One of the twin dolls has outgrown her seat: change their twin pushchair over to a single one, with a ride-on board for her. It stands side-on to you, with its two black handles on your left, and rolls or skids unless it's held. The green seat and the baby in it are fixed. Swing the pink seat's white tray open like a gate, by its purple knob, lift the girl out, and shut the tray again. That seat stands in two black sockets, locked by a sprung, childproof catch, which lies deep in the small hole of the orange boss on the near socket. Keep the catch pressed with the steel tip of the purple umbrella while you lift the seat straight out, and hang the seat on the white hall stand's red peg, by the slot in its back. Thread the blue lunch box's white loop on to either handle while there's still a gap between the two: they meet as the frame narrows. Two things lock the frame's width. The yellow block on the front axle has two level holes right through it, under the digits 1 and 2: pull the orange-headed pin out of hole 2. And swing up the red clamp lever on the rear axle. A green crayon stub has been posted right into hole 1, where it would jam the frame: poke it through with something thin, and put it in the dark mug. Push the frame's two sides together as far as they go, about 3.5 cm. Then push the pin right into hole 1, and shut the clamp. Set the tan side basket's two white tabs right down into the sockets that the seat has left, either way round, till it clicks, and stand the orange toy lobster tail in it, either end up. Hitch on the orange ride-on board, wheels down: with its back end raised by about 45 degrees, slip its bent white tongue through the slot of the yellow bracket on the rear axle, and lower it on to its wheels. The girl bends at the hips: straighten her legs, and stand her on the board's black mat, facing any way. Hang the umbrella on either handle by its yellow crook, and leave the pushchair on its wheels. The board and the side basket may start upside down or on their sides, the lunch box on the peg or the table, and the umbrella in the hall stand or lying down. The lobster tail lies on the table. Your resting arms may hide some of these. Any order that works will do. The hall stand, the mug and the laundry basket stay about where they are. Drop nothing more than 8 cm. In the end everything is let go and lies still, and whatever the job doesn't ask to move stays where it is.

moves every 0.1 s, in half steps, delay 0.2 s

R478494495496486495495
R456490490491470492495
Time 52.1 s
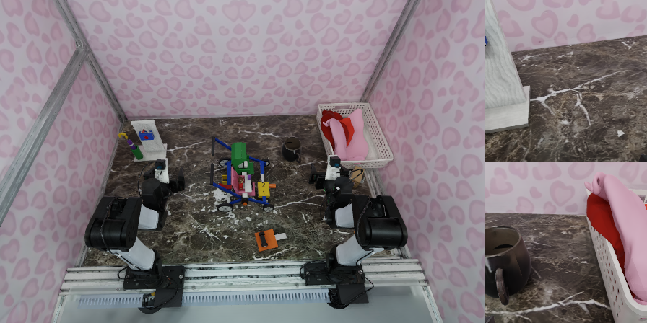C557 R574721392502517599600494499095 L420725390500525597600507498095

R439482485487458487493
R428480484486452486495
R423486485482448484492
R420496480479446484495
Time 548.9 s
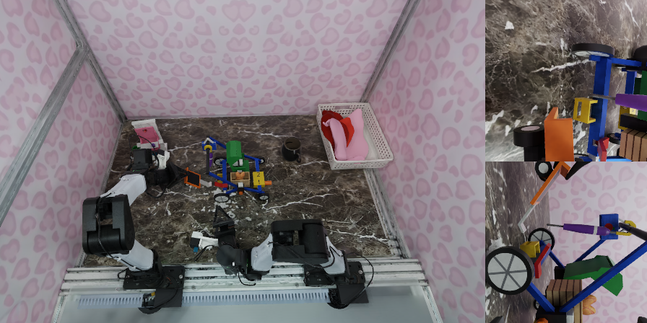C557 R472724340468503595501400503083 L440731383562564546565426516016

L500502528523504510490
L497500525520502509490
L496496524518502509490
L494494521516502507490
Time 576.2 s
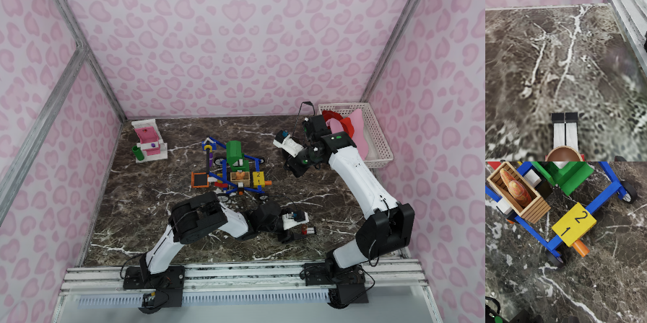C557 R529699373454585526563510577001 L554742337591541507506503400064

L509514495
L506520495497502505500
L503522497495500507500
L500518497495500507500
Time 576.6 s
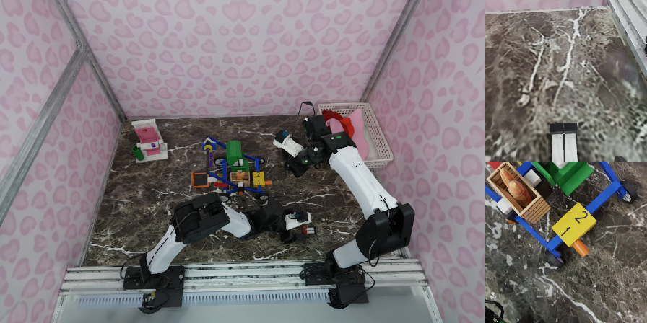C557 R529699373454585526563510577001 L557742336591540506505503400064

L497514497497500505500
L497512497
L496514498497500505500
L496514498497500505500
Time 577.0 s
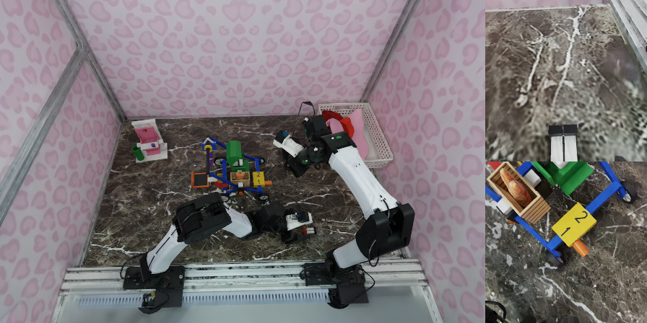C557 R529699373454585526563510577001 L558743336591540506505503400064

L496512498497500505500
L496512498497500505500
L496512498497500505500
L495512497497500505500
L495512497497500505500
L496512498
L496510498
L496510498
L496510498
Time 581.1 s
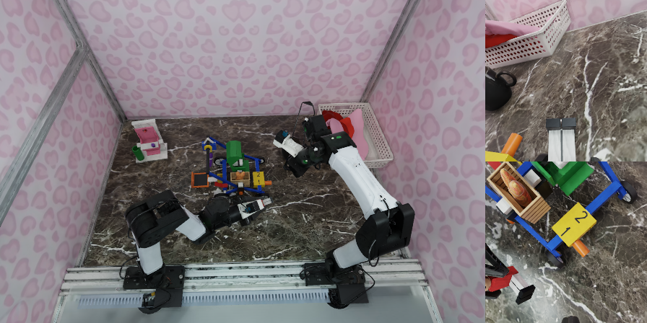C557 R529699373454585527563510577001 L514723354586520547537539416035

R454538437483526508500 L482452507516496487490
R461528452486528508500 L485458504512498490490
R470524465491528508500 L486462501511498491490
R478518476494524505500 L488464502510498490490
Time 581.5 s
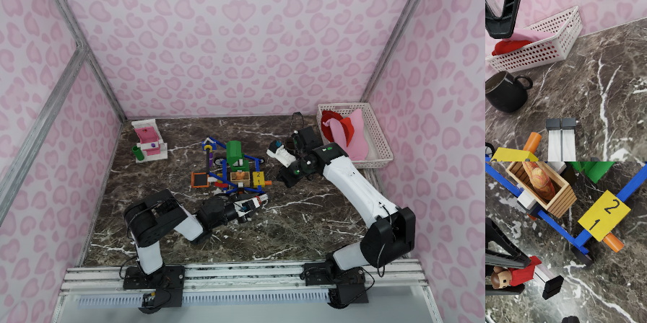C557 R521706363453585522568520571001 L512721356586515550540542419035

R484516480495520504500 L487466500508498491490
R486514483497518505500 L488468502508498491490
R489514483498514504500 L487470500508498494490
R490512485497512503500 L488470502509498492490
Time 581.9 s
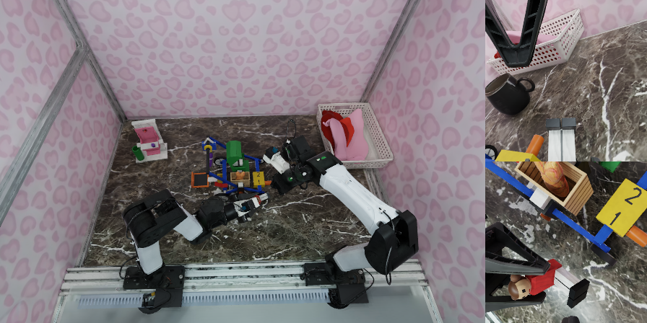C557 R518709360452585522573525563001 L512720356586514550540543419035

R492510486498510501500 L488470502508498494490
R493508488500510500500 L488470502507498492490
R494512487500508500500 L488470502507498492490
R494510487500508500500 L488470502507498492490
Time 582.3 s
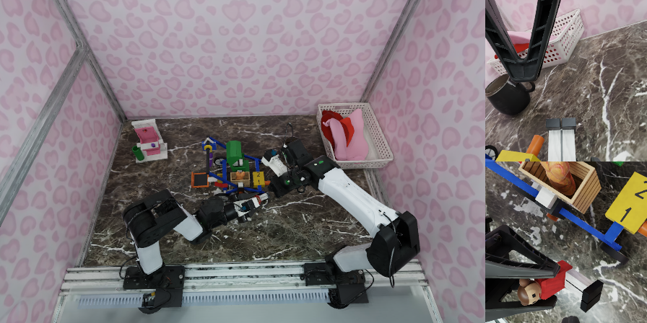C557 R516710358452585522575527560001 L512720356586514550540543419035

R498510488501508502500 L487472500508498494490
R501508492501506502500 L488470502508498494490
R503504495 L490474500508498494490
R502502496 L491478502506498495490
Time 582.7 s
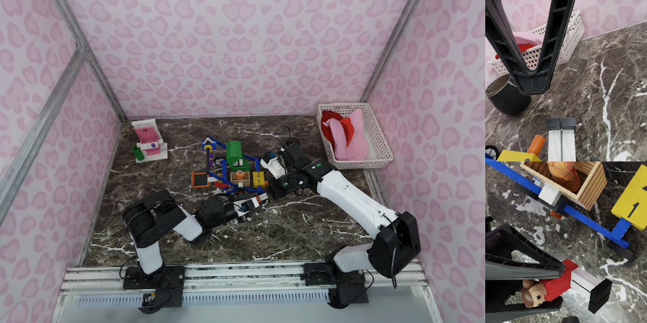C557 R515711356452585522577529557001 L511719356586513550541543419035

R502504496 L491480502506498495490
R502504496 L491482502506498495490
R502504496 L491480502506498495490
R503504495 L493482501505498493490
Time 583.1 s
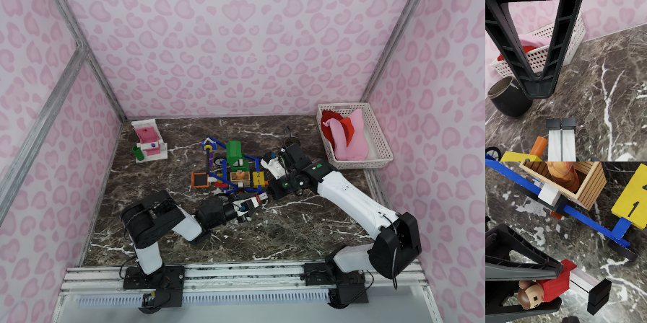C557 R515711357452585522577529557001 L511718356586512550541543420035

R503504495 L491482502503498495490
R502502496 L491484502505498496490
R502502496 L493486501
R502502496 L493484501
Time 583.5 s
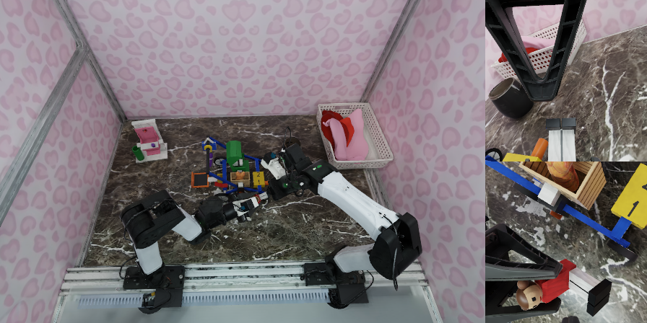C557 R515711357451585522577529557001 L511718356586512550541543420035

R502502496 L493484501
R503502497 L493486501
R503502497 L493486501
R503502497 L493486501
R502504499 L493484501
R502504499 L493486501
L493486501
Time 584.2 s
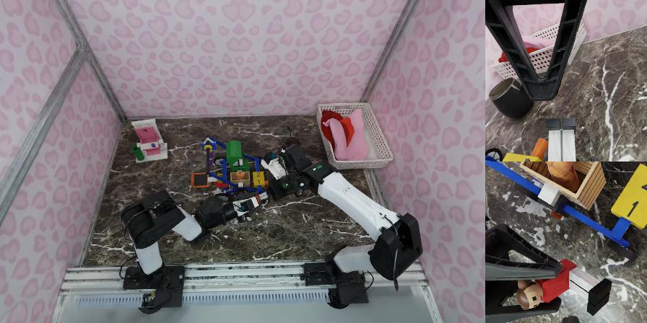C557 R515711356452584523577529557001 L511718356586512550541543420035

L493488501
L493488501
L493488501
L494488502
L496488501
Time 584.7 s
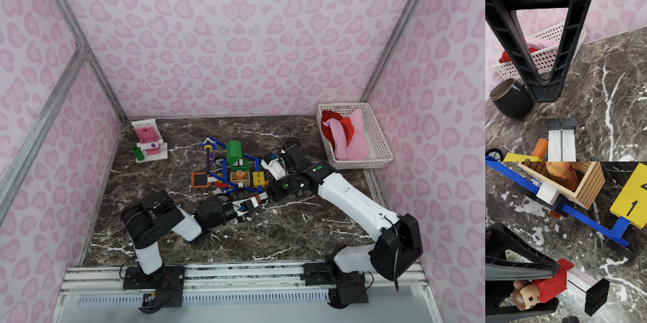C557 R515711356452585523577528557001 L511717355586511550541543420035

L498492501
L498494501
L500494500
L500494500
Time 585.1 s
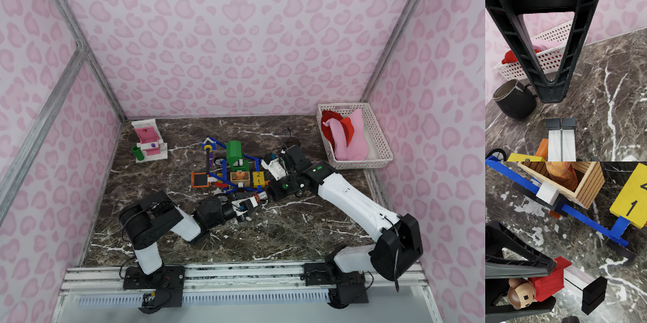C557 R515711356452585523577528557001 L510717356586511551542544420035

R496508501 L498496501
R493518501 L500496500
R488524502499500498500 L499496498
R485528504 L500496500
R483528508 L500496500
R485534510 L500496500
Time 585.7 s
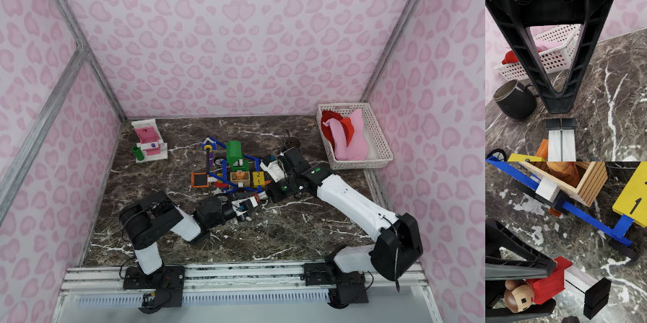C557 R514713356452585523577528557001 L510717356586510551542544420035

R491536515 L500496500
R497534518 L500496500
R500534523 L500496500
R503534523 L500496500
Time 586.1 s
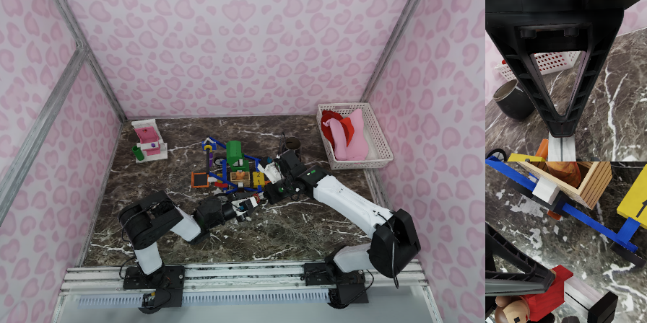C557 R512717356452585523577528557001 L510717356586510551542544420035

R500534523
R499534521
R495536517
R494536515 L502496499
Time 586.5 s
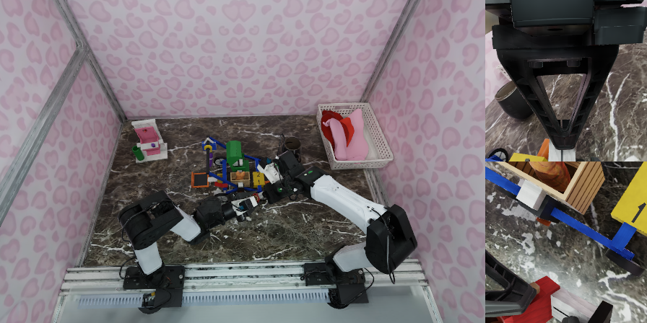C557 R512722359452585524578528556001 L510717356585510552543544421035

R493530511 L502496499
R492526509 L502494499
R489524506 L502496499
R488524504 L503494497
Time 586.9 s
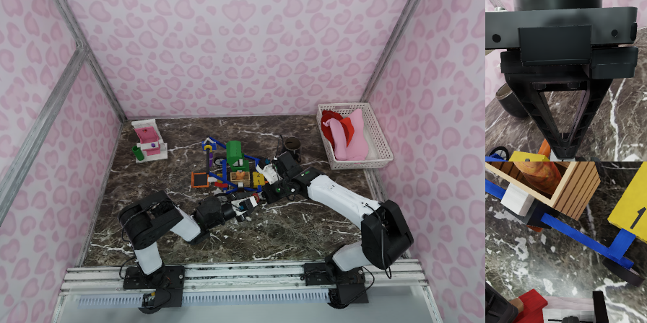C557 R511725360452585524578528556001 L510717356585510552543544421035

R488524504 L505494496
R487524503 L503496495
R487522500 L503496495
R489518499 L505494496
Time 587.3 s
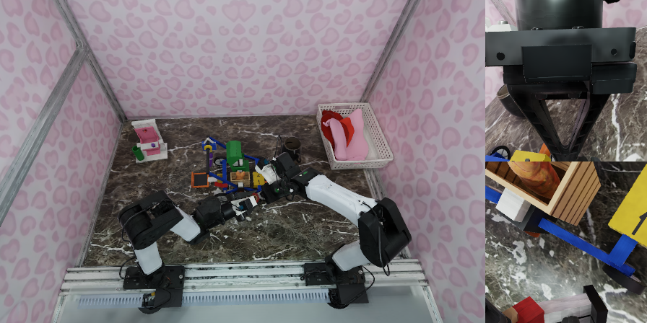C557 R510726361452584524578528557001 L509717356585510552543544421035

R492516499 L505492496
R493514501 L505492496
R493514501 L505492496
R493512501 L505492496
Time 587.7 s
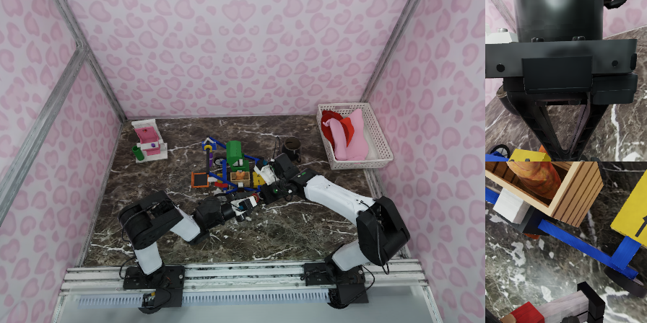C557 R510727361453585525578527557001 L509717356585511552543544421035

R493512501 L505492496
R494512499 L505492496
R493512501 L505492496
R493512501 L505492496
R494512499 L505492496
R494512499 L505492496
R494512499 L505492496
R494512499 L505492496
R494512499 L504494499
R494512499 L503496500
R496508498 L503494500
R497504497 L504494499
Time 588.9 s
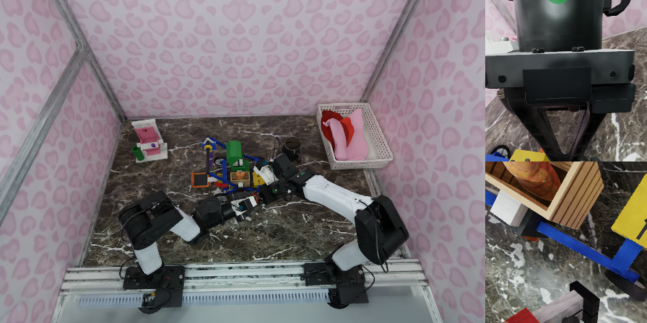C557 R509728361453585524578527557001 L509717356585511552543544421035

R497502497 L504494499
R497502497 L504494499
R497502497 L503494500
R497502497 L504494499
R497502497 L503494500
R497502497 L504494499
R497502497 L503494500
L504496499
L503494500
L503494500
